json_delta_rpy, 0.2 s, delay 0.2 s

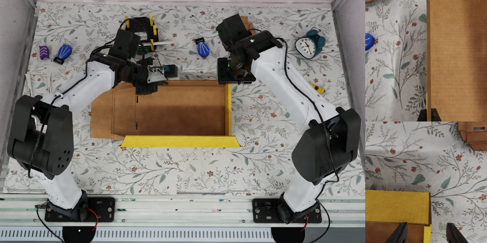R 378 -136 128, 24 1 -97, 2 -100 -1, 44. L 381 62 87, 15 -66 -74, -98 0 -20, 3. Camera -6 11 867, 31 -1 -95, 1 -100 1

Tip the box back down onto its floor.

{"right": {"position": {"x": -0.7, "y": 0.2, "z": 0.1}, "rotation": {"roll": 0.1, "pitch": -0.2, "yaw": -0.1}}, "left": {"position": {"x": -6.6, "y": -2.4, "z": -13.4}, "rotation": {"roll": 0.0, "pitch": 5.0, "yaw": -0.3}, "grip": 0.00}}
